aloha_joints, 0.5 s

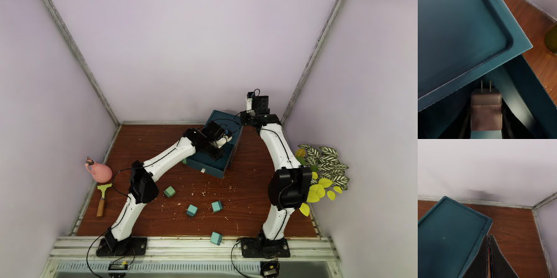R joints 5 105 104 -37 0 0, 533 -251 291, 79 7 -61, 10 -100 0, 0. L joints -48 133 134 -60 1 4, 384 -109 177, 33 -39 -86, -77 -64 -1, 40. Camera -113 -58 898, 63 0 -77, 1 -100 1
[-0.842, 2.317, 2.341, -1.046, 0.014, 0.071, 0.41, 0.082, 1.828, 1.815, -0.646, 0.002, -0.008, 0.00]

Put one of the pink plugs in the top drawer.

[-0.848, 2.294, 2.322, -1.032, 0.023, 0.069, 0.51, 0.082, 1.828, 1.815, -0.646, 0.002, -0.008, 0.00]
